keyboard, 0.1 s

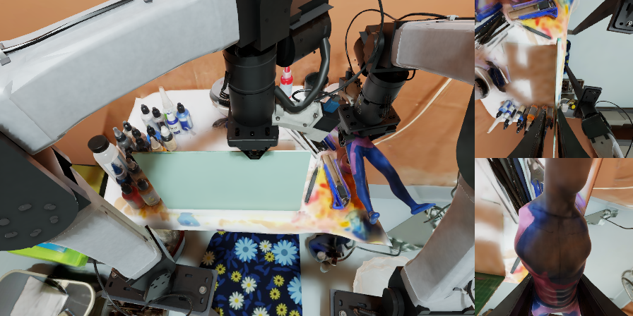R 217 485 387, -1 100 7, 99 0 16, 55. L -2 351 271, -1 100 2, -5 2 -100, 18. Camera 569, -7 81 59, 100 9 0

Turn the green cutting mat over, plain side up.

R> x25 L> a2 f2 w8 k2 z5
